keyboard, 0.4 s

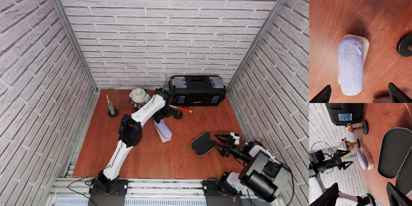R 374 769 338, -70 28 66, 13 95 -27, 77. L 70 772 486, 5 100 7, 82 -8 56, 88. Camera 900, 1 78 62, 100 -2 0

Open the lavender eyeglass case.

L> r1
